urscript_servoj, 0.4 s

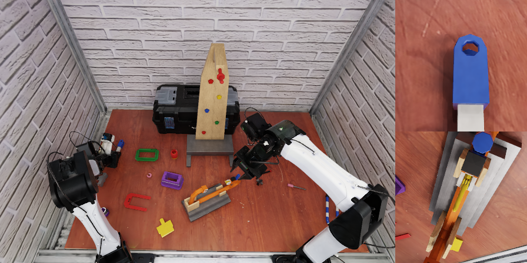R joints 33 93 92 -77 -20 78, 248 -78 209, -3 40 -92, -69 -67 -27, 33. L joints 27 115 55 15 29 25, 450 444 14, 77 -15 -62, -18 -98 1, 35. Camera -116 65 887, 63 -1 -78, 1 -100 1
servoj([0.5808, 1.6164, 1.5982, -1.3399, -0.3469, 1.3653]) # right
rq_move(163) # right
servoj([0.4799, 2.0043, 0.9547, 0.2643, 0.5020, 0.4378]) # left
rq_move(159) # left

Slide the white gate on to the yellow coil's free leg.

rq_move(161) # right
servoj([0.4647, 2.0178, 0.9593, 0.2828, 0.4974, 0.4310]) # left
rq_move(156) # left
